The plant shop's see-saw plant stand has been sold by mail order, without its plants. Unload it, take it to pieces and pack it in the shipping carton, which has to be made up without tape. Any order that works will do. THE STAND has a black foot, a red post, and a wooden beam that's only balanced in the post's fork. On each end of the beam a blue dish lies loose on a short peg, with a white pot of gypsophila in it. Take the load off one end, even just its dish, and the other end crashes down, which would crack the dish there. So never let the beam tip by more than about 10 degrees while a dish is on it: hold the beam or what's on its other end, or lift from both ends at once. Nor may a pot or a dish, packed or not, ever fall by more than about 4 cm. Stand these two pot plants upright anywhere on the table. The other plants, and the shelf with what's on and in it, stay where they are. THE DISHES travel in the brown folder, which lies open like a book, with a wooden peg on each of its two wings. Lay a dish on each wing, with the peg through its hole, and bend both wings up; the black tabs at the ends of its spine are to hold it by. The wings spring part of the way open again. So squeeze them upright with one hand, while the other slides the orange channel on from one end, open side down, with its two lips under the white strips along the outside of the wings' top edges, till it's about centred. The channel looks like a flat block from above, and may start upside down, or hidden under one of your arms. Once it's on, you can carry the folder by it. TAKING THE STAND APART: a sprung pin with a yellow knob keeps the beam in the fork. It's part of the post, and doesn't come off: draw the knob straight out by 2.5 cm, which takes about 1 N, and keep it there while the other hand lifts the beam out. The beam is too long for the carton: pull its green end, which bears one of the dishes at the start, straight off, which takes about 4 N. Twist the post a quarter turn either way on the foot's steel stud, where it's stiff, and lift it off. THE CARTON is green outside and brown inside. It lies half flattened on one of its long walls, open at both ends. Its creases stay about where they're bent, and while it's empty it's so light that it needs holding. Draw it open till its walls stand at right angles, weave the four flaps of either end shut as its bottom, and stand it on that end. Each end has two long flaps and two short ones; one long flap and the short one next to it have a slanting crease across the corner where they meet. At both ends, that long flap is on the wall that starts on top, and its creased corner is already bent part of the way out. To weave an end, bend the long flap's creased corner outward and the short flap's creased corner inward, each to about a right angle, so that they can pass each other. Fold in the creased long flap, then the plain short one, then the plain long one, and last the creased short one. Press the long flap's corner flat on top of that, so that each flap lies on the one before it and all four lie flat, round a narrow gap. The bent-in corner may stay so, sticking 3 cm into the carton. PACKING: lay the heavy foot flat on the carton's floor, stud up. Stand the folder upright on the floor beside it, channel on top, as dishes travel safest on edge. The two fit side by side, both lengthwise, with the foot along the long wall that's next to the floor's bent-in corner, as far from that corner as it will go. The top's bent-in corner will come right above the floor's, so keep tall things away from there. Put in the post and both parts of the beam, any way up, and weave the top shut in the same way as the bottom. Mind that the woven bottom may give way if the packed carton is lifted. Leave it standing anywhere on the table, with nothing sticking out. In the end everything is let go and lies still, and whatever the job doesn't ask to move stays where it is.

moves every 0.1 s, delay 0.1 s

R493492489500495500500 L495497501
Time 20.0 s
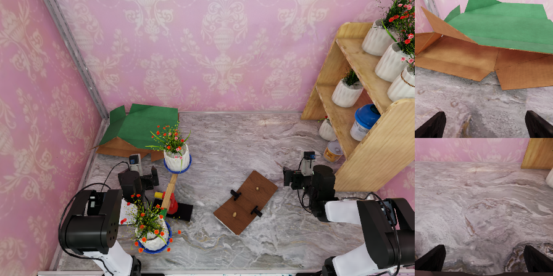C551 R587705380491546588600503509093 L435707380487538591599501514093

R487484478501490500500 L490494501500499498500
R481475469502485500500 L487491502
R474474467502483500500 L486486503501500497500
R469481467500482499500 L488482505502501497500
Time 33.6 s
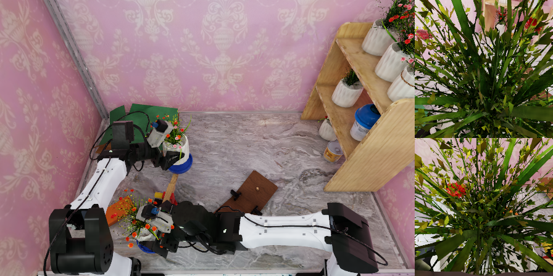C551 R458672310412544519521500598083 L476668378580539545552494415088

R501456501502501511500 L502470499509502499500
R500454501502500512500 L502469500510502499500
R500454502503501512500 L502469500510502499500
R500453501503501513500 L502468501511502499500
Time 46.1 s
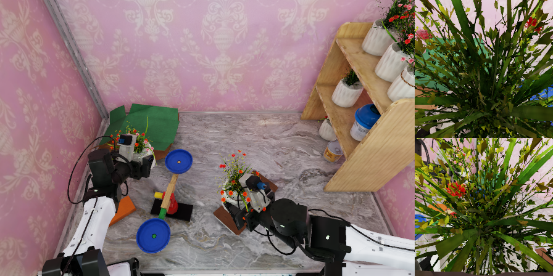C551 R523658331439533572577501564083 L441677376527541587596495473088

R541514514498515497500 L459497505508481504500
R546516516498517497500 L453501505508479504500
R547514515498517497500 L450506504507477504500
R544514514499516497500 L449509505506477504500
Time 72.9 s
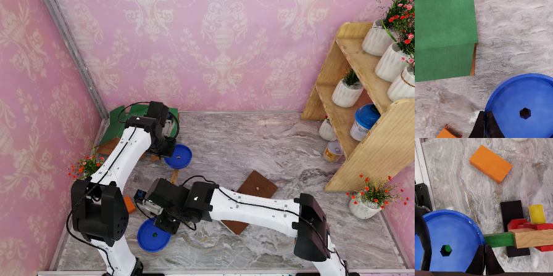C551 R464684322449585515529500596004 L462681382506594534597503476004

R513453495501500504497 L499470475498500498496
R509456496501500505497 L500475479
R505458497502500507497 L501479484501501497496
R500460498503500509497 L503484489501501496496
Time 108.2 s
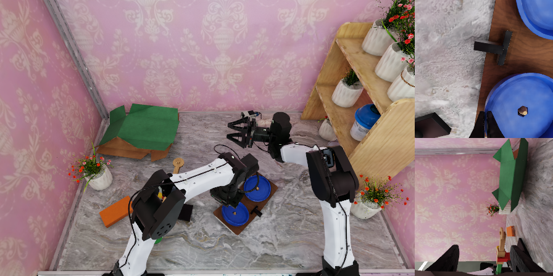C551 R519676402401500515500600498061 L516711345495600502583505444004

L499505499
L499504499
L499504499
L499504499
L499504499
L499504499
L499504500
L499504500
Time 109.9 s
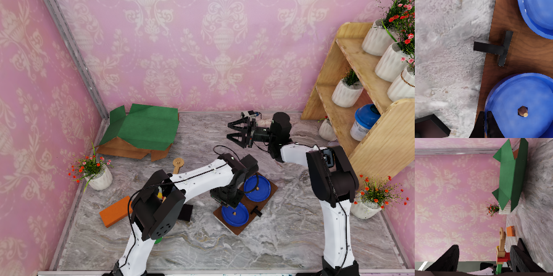C551 R519676402401500515500600498061 L516712344496600503583505444004

L476505486496503505497
L475505486496505506497
L474504486496507506497
L474504486496508505497
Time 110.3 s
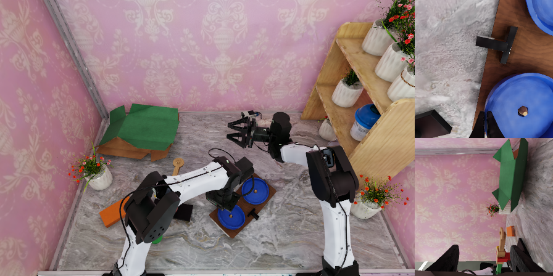C551 R519676402401500515500600498061 L511712342496600503582505443004

L472504485496509505497
L471504484496509505497
L471504485496510505497
L472503485497510504497
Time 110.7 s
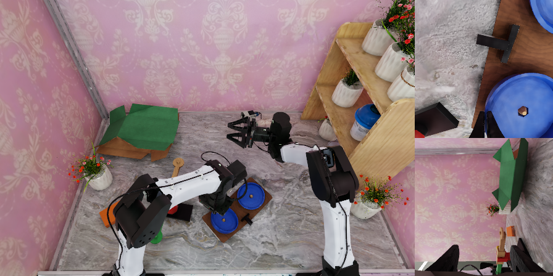C551 R519676402401500515500600498061 L506713339496600503579505438004

L472503486497510504497
L473503486497510504497
L480503489497508504497
L483503491497507504497
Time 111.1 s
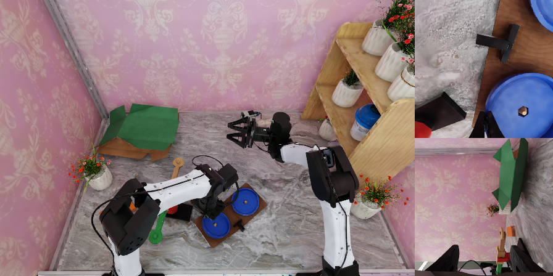C551 R519676402401500515500600498061 L499713335495600503574505433004

L484503491497507503497
L483503491497506503497
L483502490496506504497
L490501494497505503497
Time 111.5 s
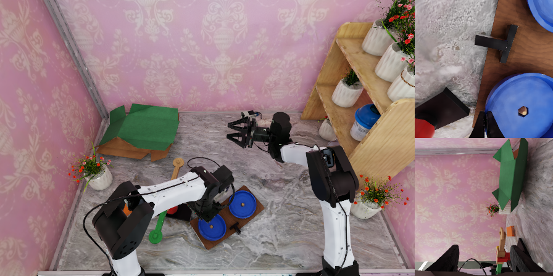C551 R519676402401500515500600498061 L496713334496600503571505430004

L495501497498504501497
L498500499499503500497
L499500499
hold
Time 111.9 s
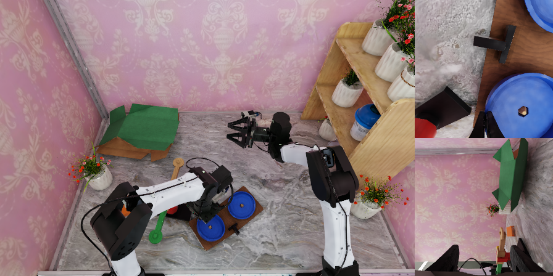C551 R519676402401500515500600498061 L496713334496600504569505428004

hold
hold
hold
hold
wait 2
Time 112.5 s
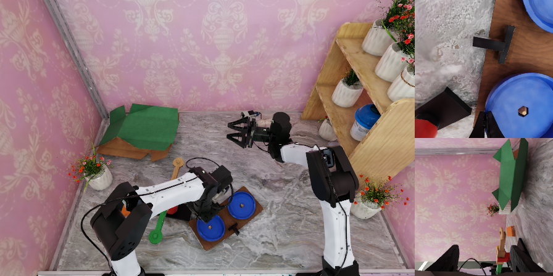C551 R519676402401500515500600498061 L496713334496600504569505427004

hold
hold
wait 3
L499500499500500501514
L499499499500500501507
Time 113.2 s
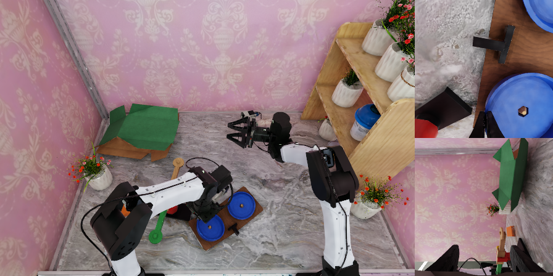C551 R519676402401500515500600498061 L496713334496600503568505427005

L500499500500500500505
L504500503
L505500504502499498500
L506500505502499498500
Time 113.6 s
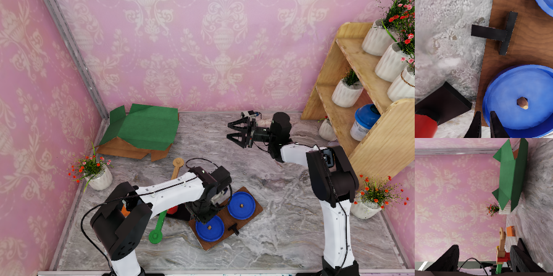C551 R519676402401500515500600498061 L494713333493600501568505427011

L506500505502499498500
L506500506503499497510
L507500506503499497510
L507500506503499497506
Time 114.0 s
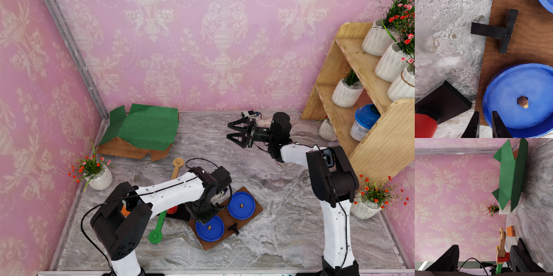C551 R519676402401500515500600498061 L494713332493600501568505427021

L507500506503499497500
L507500506503499497500
L507500506503499497500
L507485506503499497500
L507470504502500498500
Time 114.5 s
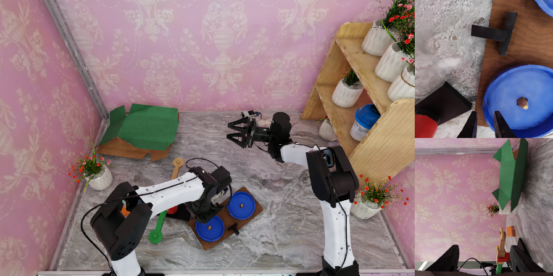C551 R519676402401500515500600498061 L494712333494600501568505427021

L506457503
L503451500501499499500
L497455495499495500500
L492461493497491501500
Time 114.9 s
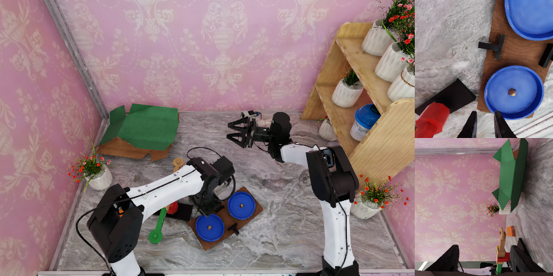C551 R519676402401500515500600498061 L497698336498600505569505428021

L489469493495484500500
L488474494495479499500
L486477496495474497500
L486478497495472496500
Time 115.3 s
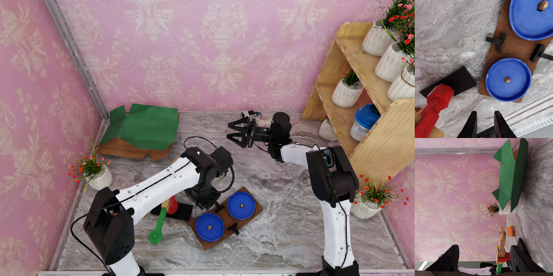C551 R519676402401500515500600498061 L495690336498600502580503440021

R491504491500497500500 L486478498495472495500
R482509483500493500500 L486479499495472495500
R472514474500489500500 L485480500495471495505
R466519468500486500500 L484482500495471495505
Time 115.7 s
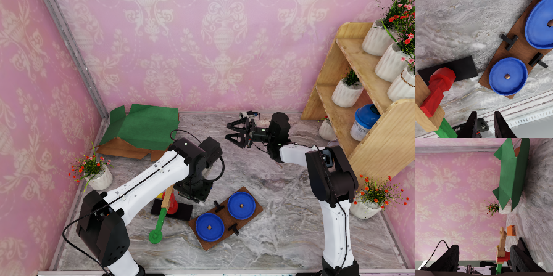C551 R517676400401500512500600499061 L490685337502600499592498461022

R466523466499484500500 L483483500495471494505
R468523466499484499500 L483484500495472494500
R470521467499484500506 L483484501496472494500
R470517467500485500506 L484485502496473494500
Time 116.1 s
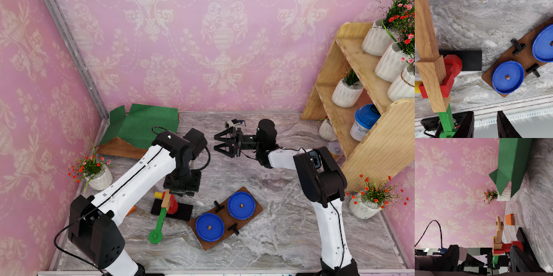C551 R504683390400501496501600497063 L483680339508600497599492492028

R469515467501484501505 L483487503496473493505
R468514468502484501500 L482489503496473493505
R468513468502484501500 L482490503496473493505
R469514468501484501500 L483492503495473493500
